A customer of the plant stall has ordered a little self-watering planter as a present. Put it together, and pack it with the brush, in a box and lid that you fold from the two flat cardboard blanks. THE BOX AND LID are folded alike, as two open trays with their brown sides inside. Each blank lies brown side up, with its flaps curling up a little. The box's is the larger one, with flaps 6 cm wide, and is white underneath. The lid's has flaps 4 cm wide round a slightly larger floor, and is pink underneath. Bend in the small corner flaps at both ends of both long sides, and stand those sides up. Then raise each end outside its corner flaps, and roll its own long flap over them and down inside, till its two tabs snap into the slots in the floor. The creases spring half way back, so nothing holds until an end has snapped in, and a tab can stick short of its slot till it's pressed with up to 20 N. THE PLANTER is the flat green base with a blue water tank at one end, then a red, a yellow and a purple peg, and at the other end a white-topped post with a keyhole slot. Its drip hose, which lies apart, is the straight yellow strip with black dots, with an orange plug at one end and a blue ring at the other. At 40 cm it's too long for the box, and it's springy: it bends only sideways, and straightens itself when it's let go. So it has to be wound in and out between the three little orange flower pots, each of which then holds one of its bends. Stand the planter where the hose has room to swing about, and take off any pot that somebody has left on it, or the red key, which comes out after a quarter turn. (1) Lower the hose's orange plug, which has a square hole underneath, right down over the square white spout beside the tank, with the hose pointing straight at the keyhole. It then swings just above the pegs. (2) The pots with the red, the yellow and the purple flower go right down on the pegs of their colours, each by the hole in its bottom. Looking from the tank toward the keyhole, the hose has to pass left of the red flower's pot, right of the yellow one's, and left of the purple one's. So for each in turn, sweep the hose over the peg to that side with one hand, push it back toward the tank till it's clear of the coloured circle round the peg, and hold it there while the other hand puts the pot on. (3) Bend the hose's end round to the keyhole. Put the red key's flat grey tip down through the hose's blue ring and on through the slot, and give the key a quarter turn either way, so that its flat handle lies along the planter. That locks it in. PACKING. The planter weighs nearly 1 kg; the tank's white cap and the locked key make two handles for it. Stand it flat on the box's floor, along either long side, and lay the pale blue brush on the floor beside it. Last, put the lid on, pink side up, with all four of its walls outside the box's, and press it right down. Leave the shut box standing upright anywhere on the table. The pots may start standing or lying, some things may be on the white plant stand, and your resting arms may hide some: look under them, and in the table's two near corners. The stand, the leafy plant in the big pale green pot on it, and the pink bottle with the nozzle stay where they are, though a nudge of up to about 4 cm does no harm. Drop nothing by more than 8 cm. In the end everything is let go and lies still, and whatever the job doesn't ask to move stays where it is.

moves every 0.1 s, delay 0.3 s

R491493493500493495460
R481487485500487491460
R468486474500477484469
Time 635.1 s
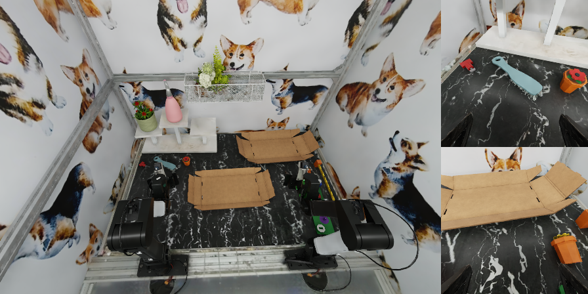C549 R599703384508542590600499492092 L427703380475539588596498528091

R456490468500470478489
R450501463497465474494
R448508461496463472500
R450509460496463471500
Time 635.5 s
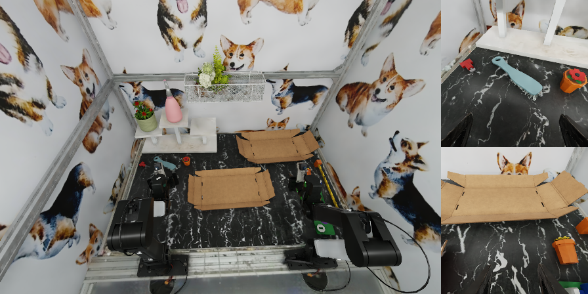C549 R594699379501540592600491503046 L427703380475539588596498528091

R450509459496463471500
R451511458496463471500
R453513457495463470500
R454512457495463470500
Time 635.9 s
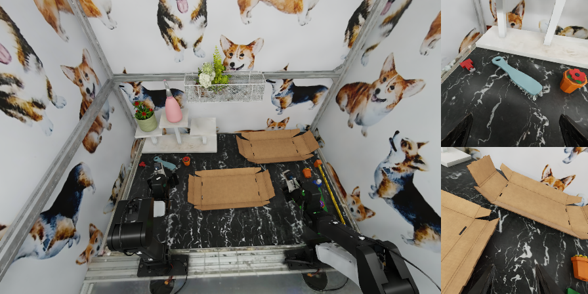C549 R579697368478541588587467537043 L427703380475539588596498528091

R455507459497464470500
R456502460499464471500
R458502461500465471500
R465507466500470473500
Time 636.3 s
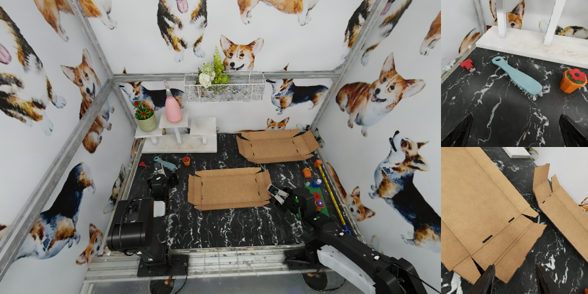C549 R562700354458553574553448567043 L427703380475539588596498528091

R470513470501473475500
R483523485501484483500
R491528498502492490500
R496515506503498496500
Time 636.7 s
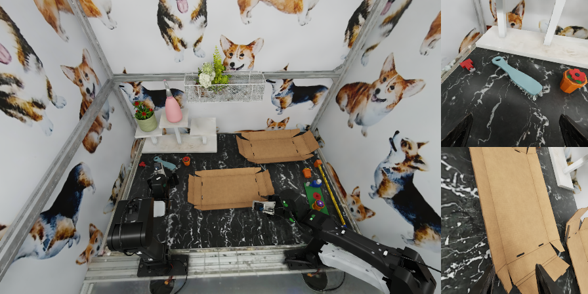C549 R547701341447565555510440580043 L427703380475539588596498528091

R497505506504499499500
R496493507505500502500
R496493506504500502500
R498495504503500502500
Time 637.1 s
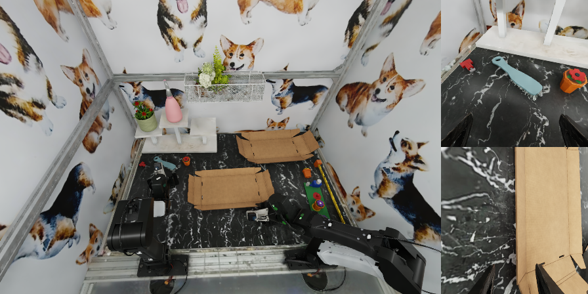C549 R544711337452574547493443582043 L427703380475539588596498528091

R498496503
R499496503
R499497502
R500497502
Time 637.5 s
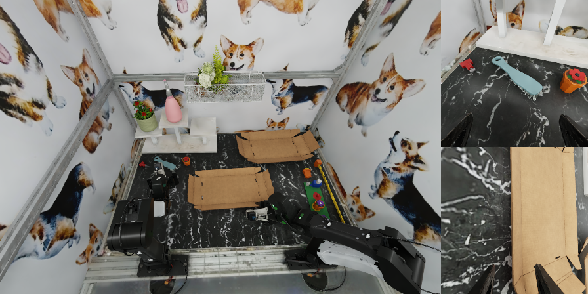C549 R543710338451572549493441581043 L427703380475539588596498528091

R499497502
R500497502
R499497502
R500497502
R500497502
R500497502
R499497502
R499497502
R499497502
R500497502
R500497502
R500497502
R499497502
R499497502
R500497502
R500498502
R495504507
R490510512502499500500
R487515515
R486513516503499501500
R485507518504500503500
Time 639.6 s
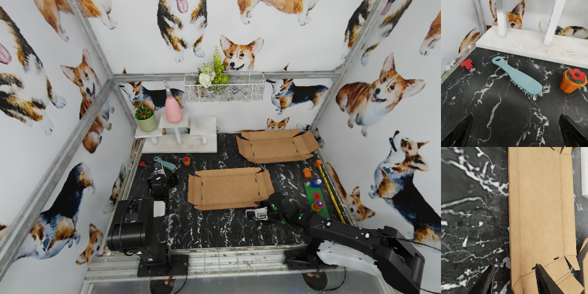C549 R543710339451572549493441580043 L427703380475539588596498528091

R484505518505500504500
R484505518504500504500
R483505518504500504500
R486500515504500503500
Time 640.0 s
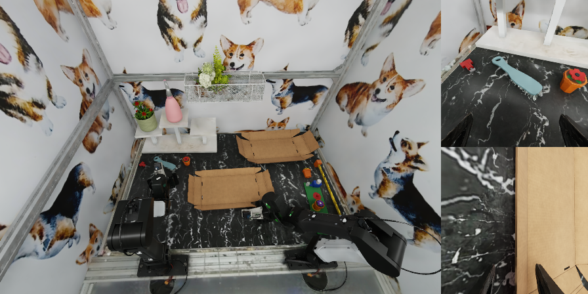C549 R540717342453574548491442581043 L427703380475539588596498528091

R492501508
R498501503
R499501502
R499501502
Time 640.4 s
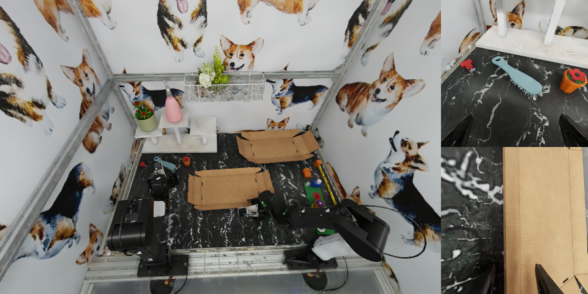C549 R536719347450570550494439579043 L427703380475539588596498528091

R499501502
R500501502
R500501502
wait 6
R500501500499500499460 L512499487494510505500
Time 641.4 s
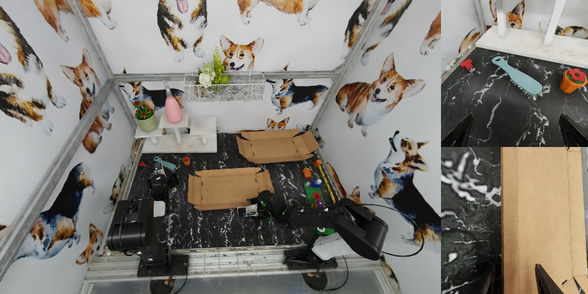C549 R535719347450570551493439579043 L427703380475539588596498528091

R500501499499500500460 L525498475489520511500
R500499500500500500480 L535496464484529516500
R502505495 L541498460481533518500
R502501495497500499500 L543508456476536520500
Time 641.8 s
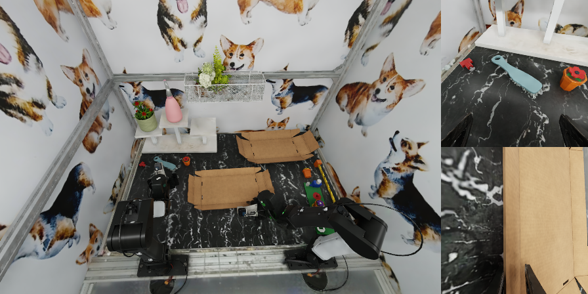C549 R535719348450570551493438578012 L428702378477541588597500525091

R503497496496500499500 L545517452473537520500
R503487496494500499499 L543517451472537521500
R504479495493500499499 L543510452474537521500
R508478485486496499499 L542506452475537521500
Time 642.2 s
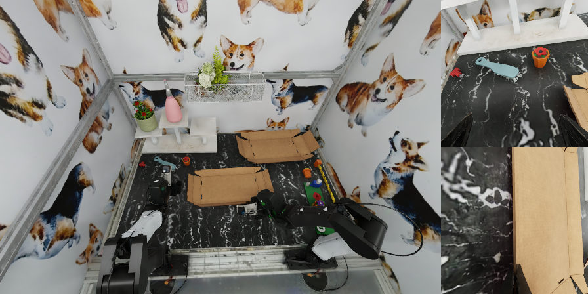C549 R534718348450570552494438578003 L439697368495549587598518496091

R512483475480493498499 L540505450475536520500
R516492462474490497499 L537505448475535520500
R518500451471487495499 L534504446476535520500
R520505443468485495499 L532502446477534521500
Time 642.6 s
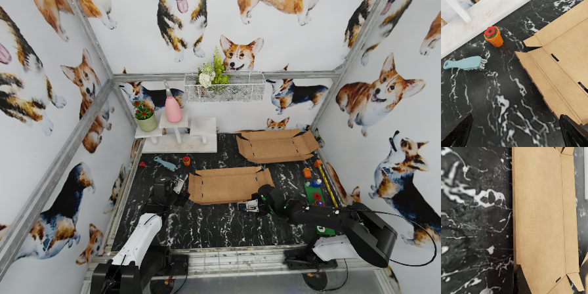C549 R536712349451574547493443582003 L453698357512568572584531456091

R522506440467485495499 L529502447477533522500
R519509447468487495499 L527502448477532522500
R514510455469488496499 L524501449478532523500
R508512467474491497499 L522499449479531523500
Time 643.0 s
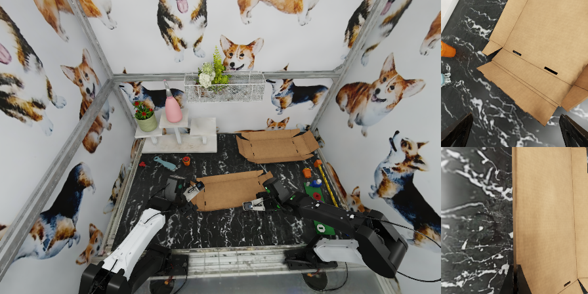C549 R541710341451584525485463592003 L467697344522584549555531423091

R505512474479494497499 L522497450479531522500
R503506478486495499499 L520496451479531522500
R502501483491496500499 L520494451480531522500
R501503486494497500499 L508495464485521517500
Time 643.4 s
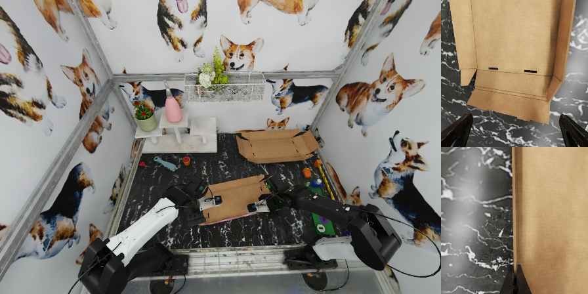C549 R545713334455589501477487596003 L481697331517596523518520404091

R500508488495498501499 L496496477491511512500
R504513488495499497499 L486496488494503507500
R509516487495499494499 L488496492496501505500
R514519486496500489499 L491495494497501504500
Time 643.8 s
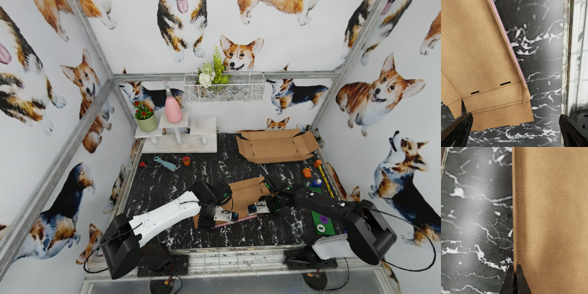C549 R546714332456590495475493597003 L491697320505600505486505401091

R519520486497501485499 L492495495498500503500
R519519485496501486499 L493495495498500503500
R520518485496501486499 L493495496498500503500
R520517485496501487499 L493495496498500503500
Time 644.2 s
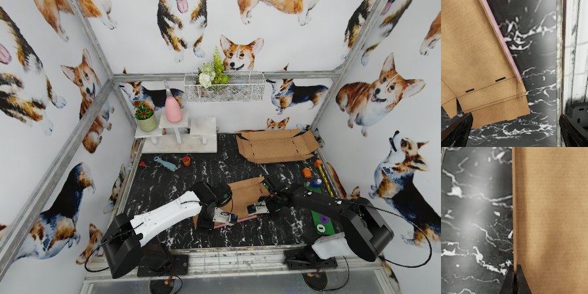C549 R545716332456590494475494597003 L490697319503600502485503401091

R520516485496500487499 L493495496498501503500
R520516485496500488499 L493495496498501503500
R520516485496500488499 L493495496498500503500
R520516485496500488499 L493495496498500503500
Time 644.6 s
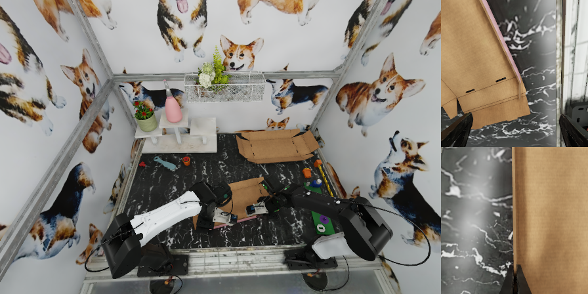C549 R545717332457590494475494597003 L490697318502600502485503401091

R520516485496501488499 L494495496498500503500
R520516485496501488499 L494495496498500502500
R520516485496500488499 L494495496498500502500
R520516485496500488499 L494495496498500503500
R520516485496500488499 L494495496498500503500
R520516485496501488499 L494495496498500502500
R520516485496501488499 L494495496498500502500
R520516485496500488499 L494495496498500502500
R520516485496500488499 L494495496498500503500
R520516485496500488499 L494495496498500503500
R520516485496501488499 L494496497
R520516485496501488499 L495497497
R520515486496500488499 L495497497
R519515486496500488499 L495497498
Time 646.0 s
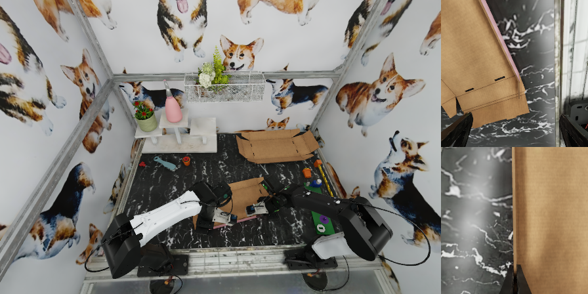C549 R545717331458590494475494597003 L489696318502600502485502401091

R519515486496500489499 L496497498
R519514486496500489499 L496497498
R519515486496500488499 L496497498
R519515486496500488499 L496497498
R519514486496500489499 L495509500
R519514486496500489499 L495521502499501501500
R519515486496500489499 L494532504
R519514486496500489499 L495539504
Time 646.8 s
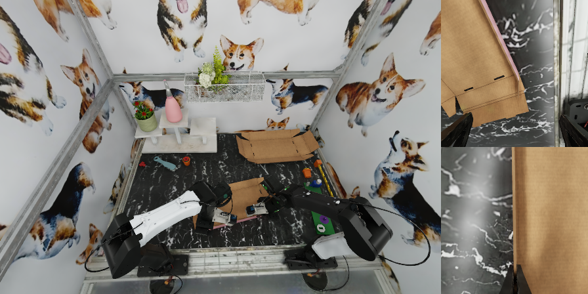C549 R545717331458591494475494597003 L489696318501600501485501401091

R519515486496500488499 L498539506500502500500
R519515486496500488499 L501538508
R519515486496500489499 L501537510501503499500
R519514486496500489499 L501536512501503498500
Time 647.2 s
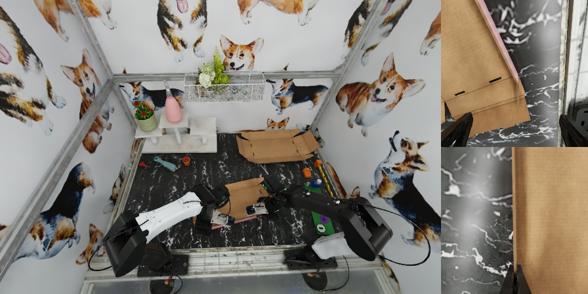C549 R545717331458591494475494597003 L487705318499600499485499401091

R519515486496500489499 L499526518501502498500
R519515486496500489499 L498516524
R519515486496500489499 L498508528
R519515486496500489499 L498503529501503499500
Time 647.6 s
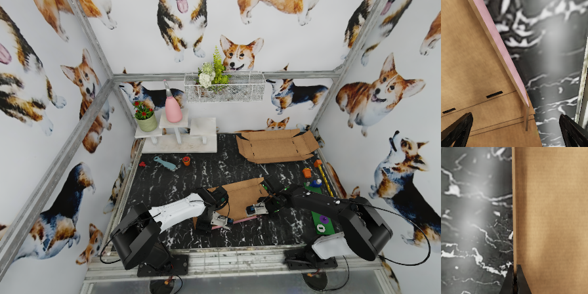C549 R545717331458591494475494597003 L486715321498600499484499401091

R519515486496500489499 L504499529501503498500
R519515486496500489499 L507497527501503499500
R519514486496500489499 L505484519500503494500
R519515486496500489499 L501471512499502490500
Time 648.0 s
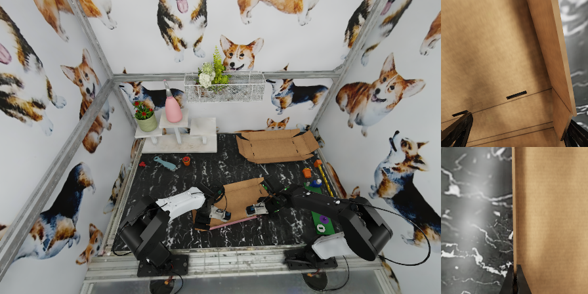C549 R545717331458591494475494597003 L484718330499600499485499401091

R519515486496500489499 L491465509497502485500
R519515486496500489499 L485463508497503482500
R519515486496500489499 L476475512496504481500
R519515486496500489499 L471487515496506481500
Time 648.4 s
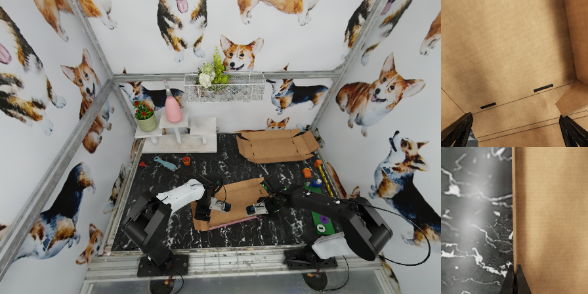C549 R545717331458591494475494597003 L484714337504600500485501401091

R519514486496500489499 L469494519497507480500
R519515486496500489499 L470496521498508479500
R519515486496500488499 L472497523498509479500
R519515486496500489499 L473497523499509478500
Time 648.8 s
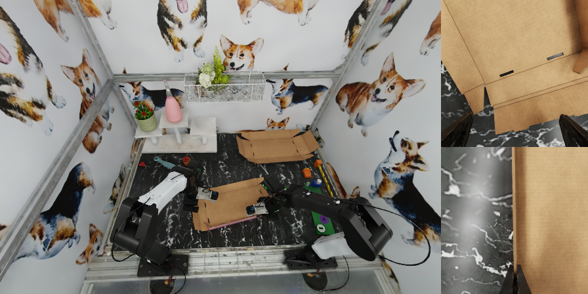C549 R545717331458591494475494597003 L473706345520598501489503401091

R519514486496500489499 L487497513499509483500
R519515486496500489499 L501497501500508488500
R519514486496500489499 L511496493499507491500
R519515486496500489499 L512496492498505493500
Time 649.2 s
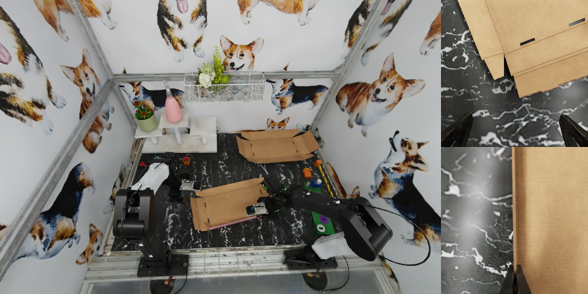C549 R545717331458591494475494597003 L459706354535594500489504401091

R519515486496500489499 L510497492498503494500
R519515486496500489499 L509498493498502495500
R519515486496500489499 L508498494498502496500
R519514486496500489499 L508498494498502496500
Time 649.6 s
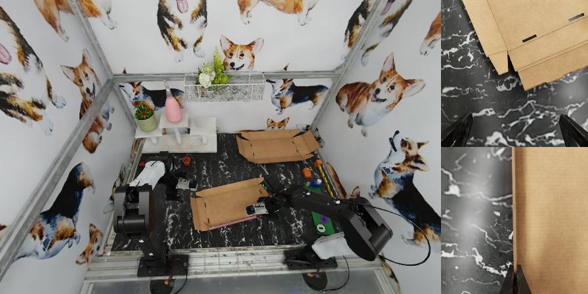C549 R545717331458591494475494597003 L458706355540592500485506401091

R519515486496500489499 L508498494498502496500
R519514486496500489499 L508498494498501496500
R519515486496500489499 L507498494498501496500
R519515486496500489499 L507498494498501496500
R519514486496500489499 L508498494498501496500
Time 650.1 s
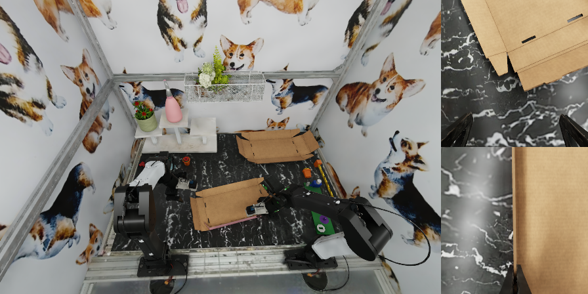C549 R545717331458591494475494597003 L458706355541591500484507402091

R519515486496500489499 L508498494498501496500
R519515486496500489499 L508498494498501496500
R519515486496500489499 L507498494498501496500
R519515486496500489499 L508498494498501496500
R519515486496500489499 L508498494498501496500
R519515486496500489499 L508498494498501496500
R519515486496500489499 L508498494498501496500
R519515486496500489499 L508498494498501496500
R519515486496500489499 L506498494498501497500
R519514486496500489499 L504499495498501498500
R519515486496500489499 L502500496
R519515486496500489499 L502500497
R519515486496500489499 L501500498
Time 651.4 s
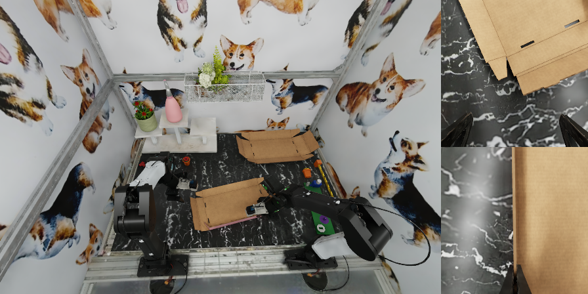C549 R545717331458591494475494597003 L460705355543590499484506402091

R519514486496500489499 L501500498
R519514486496500489499
R519515486496500489499 L501514498499500497500
R519515486496500489499 L502528498498501494500
R519515486496500489499 L504541498498501491500
R519514486496500489499 L505547501498501490500
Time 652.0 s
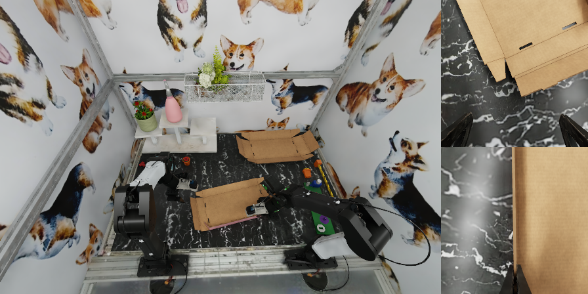C549 R545717331458591494475494597003 L460705354543590498483506402091

R519515486496500489499 L512534508500504493500
R519515486496500489499 L520521513501508496500
R519515486496500489499 L522509508504508497500
R519515486496500489499 L522502502505507497500
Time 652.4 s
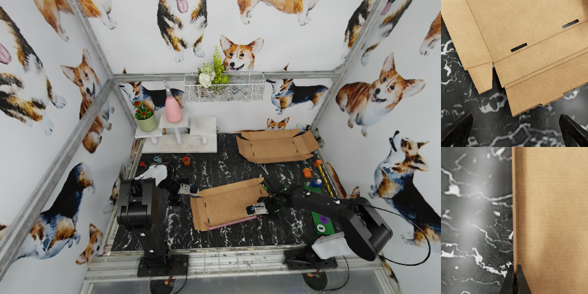C549 R545717331458591494475494597003 L462716352550586492482501402091

R519515486496500489499 L515499492507502497500
R519514486496500489499 L510498485507499498500
R519515486496500489499 L510493483509499498500
R519515486496501489499 L512491480507499497500
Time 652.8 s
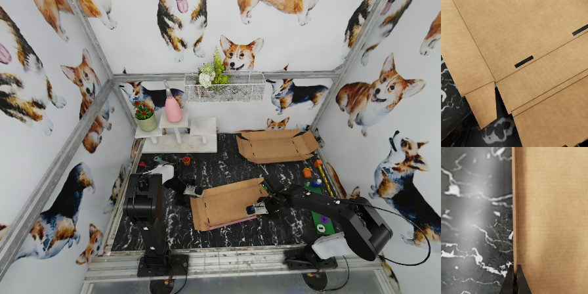C549 R545717331458591494475494597003 L468720353552585489474503404091

R519515487496501489499 L510496486502500498500
R519515487496501489499 L505499496
R519514487496501489499 L499502514497499499500
R519514487496501489499 L496505523494500500500
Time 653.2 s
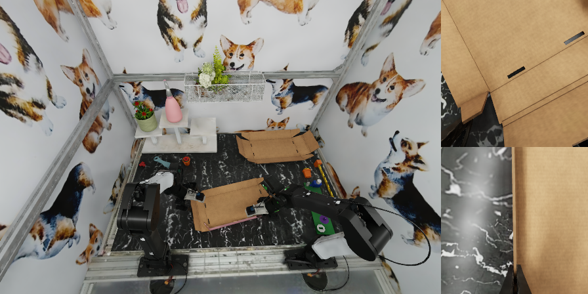C549 R545717331458591494474494596003 L471718348552585497473513404091

R519514487496501489499 L496506530493502501500
R519515487496501489499 L495507528493503502500
R519515487496501489499 L502505518492509505500
R519514487496501489499 L508505509491516507500
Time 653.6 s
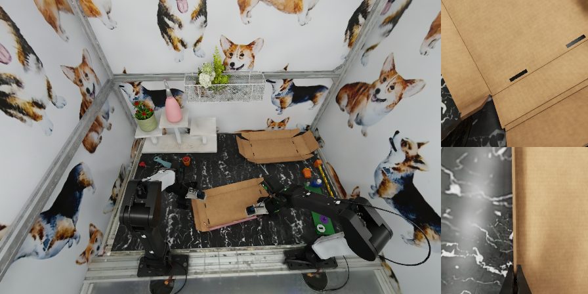C549 R545717331458591494474494596003 L471719351552585493472509404091

R519514487496501489499 L509505494492515507500
R519515487496501489499 L508505481494512506500
R519515487496501489499 L503502474499507503500
R519515487496501489499 L502499473503504500500
